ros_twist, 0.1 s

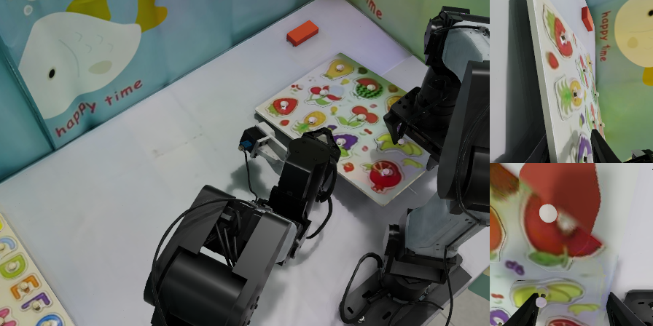R 133 -385 64, -3 4 -100, -100 -4 3, 66. L 250 -293 36, 46 -80 -38, 1 -42 91, 40. Camera -74 129 827, 40 -32 -86, -63 -78 0

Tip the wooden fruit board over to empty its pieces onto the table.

right_twist: {linear: {x: -0.011, y: -0.015, z: -0.036}, angular: {x: 0.51, y: -0.33, z: -0.07}}
right_gripper: {position: 0.060}
left_twist: {linear: {x: -0.005, y: 0.005, z: 0.056}, angular: {x: -0.26, y: -0.01, z: 0.01}}
left_gripper: {position: 0.026}
